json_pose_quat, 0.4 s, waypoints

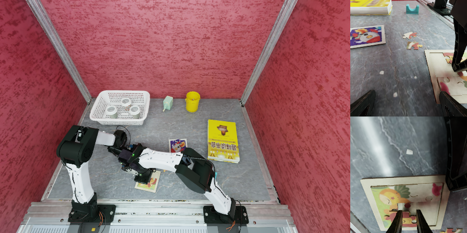R 157 73 25, 0 -1 -100, 97 -23 0, 18. L 259 104 15, -19 -90 -40, -98 21 0, 93. Camera -118 -66 866, 63 0 -78, 1 -100 1
{"right": {"position": [0.157, 0.073, 0.025], "rotation": [0.003, 0.785, 0.620, -0.001], "gripper": 0.018}, "left": {"position": [0.259, 0.104, 0.015], "rotation": [0.427, 0.528, -0.649, 0.344], "gripper": 0.093}}

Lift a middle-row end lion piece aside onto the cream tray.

{"right": {"position": [0.154, 0.072, 0.011], "rotation": [0.005, 0.793, 0.609, -0.016], "gripper": 0.017}, "left": {"position": [0.259, 0.107, 0.003], "rotation": [0.408, 0.530, -0.664, 0.334]}}
